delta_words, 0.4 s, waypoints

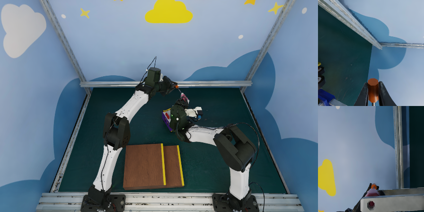R 128 668 591, 32 2 95, -8 100 1, 20. L 86 666 692, 77 40 50, 37 -91 17, 14. Camera 892, -1 78 63, 100 1 0

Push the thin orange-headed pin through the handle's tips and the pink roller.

R down 2 near 1 tipaway 0 close 20 L left 12 up 1 away 14 tipaway 1 ccw 3 close 14
